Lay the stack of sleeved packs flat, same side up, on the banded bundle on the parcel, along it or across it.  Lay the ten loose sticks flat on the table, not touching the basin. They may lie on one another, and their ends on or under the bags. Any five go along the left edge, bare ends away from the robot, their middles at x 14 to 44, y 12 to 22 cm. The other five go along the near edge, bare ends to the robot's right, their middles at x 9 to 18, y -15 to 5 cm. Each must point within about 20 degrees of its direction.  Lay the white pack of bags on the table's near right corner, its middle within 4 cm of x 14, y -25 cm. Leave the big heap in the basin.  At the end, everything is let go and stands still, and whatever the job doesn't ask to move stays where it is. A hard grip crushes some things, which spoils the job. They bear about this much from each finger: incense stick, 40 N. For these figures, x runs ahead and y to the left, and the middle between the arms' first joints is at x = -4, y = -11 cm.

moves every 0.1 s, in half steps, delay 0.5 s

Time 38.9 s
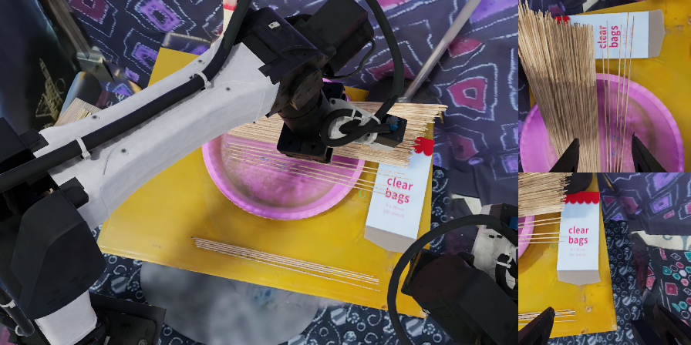C572 R565634263517581556596499471091 L525635304538592498472509405046

L506540490494500508500
L505540488492500510500
L505538488494500510500
L506532490494498508500
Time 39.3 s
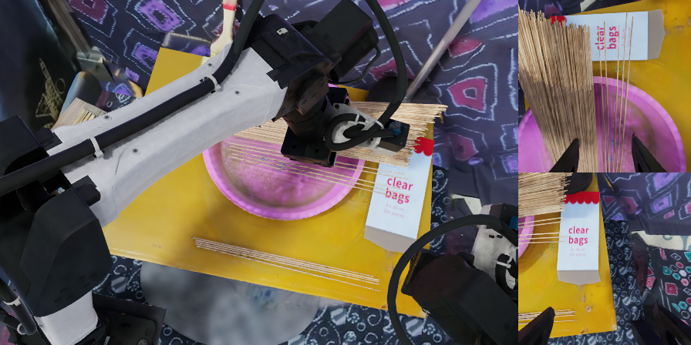C572 R565634263517581556596499471091 L526637304538592497471508405046

L501516496
L500506500
hold
hold
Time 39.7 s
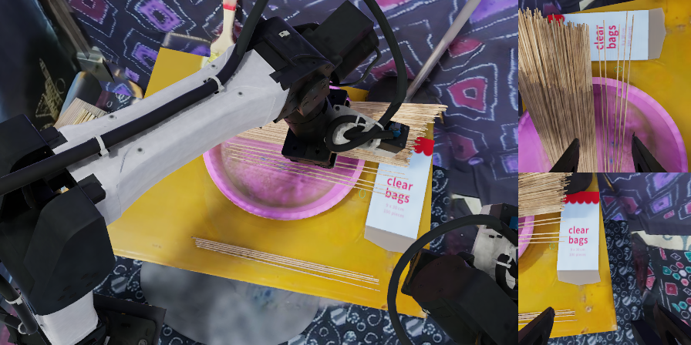C572 R565634263517581556596499471091 L527639303537593496471507405046

hold
hold
hold
hold
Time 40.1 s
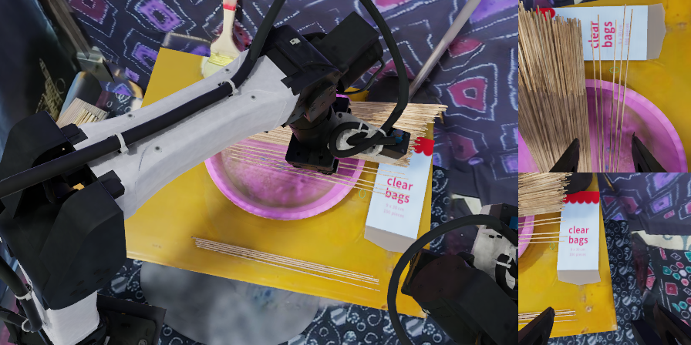C572 R565634262517581556596500472091 L527641302535594494472505404046

L503516497500502500500
L505534497499504502500
L505548495499504504500
L502552493498504507500
L499536494497502505500
L500526498499502504500
L498522500
